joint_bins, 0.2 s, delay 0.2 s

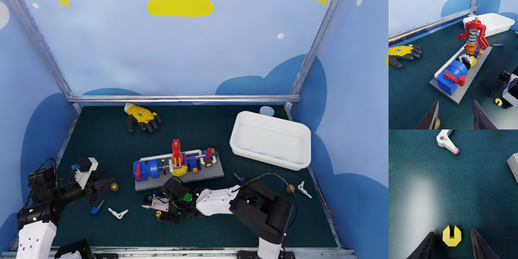R joints 59 103 48 2 -17 -22, 172 71 16, 5 64 -76, 100 -7 0, 45. L joints 17 42 32 -32 56 36, 233 234 198, 65 -66 -38, -71 -70 -1, 42. Camera -125 -58 883, 64 -1 -77, -1 -100 0

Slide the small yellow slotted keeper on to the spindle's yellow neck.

128 128 128 128 128 128 0 128 128 128 128 128 128 110
